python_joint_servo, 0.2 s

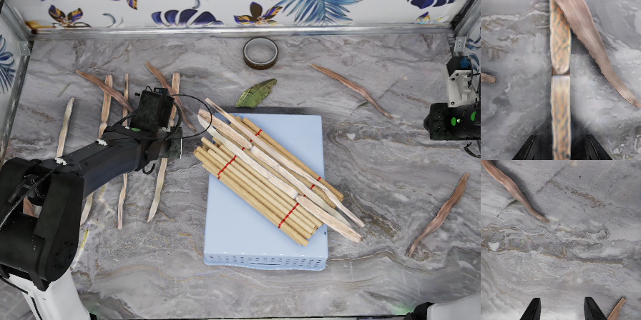R joints -13 94 76 -45 -5 -11, 394 -381 148, 46 -1 -89, -1 -100 0, 36. L joints -19 113 66 -14 -7 -12, 433 182 14, 48 -3 -87, -8 -100 0, 41. Camera 11 12 838, 41 0 -91, -1 -100 -1
right.servo_j([-0.228, 1.639, 1.325, -0.780, -0.095, -0.201])
right.gripper.move(0.036)
left.servo_j([-0.323, 1.969, 1.154, -0.246, -0.123, -0.209])
left.gripper.move(0.041)

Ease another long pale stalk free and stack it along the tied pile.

right.servo_j([-0.232, 1.643, 1.347, -0.778, -0.104, -0.208])
right.gripper.move(0.037)
left.gripper.move(0.040)
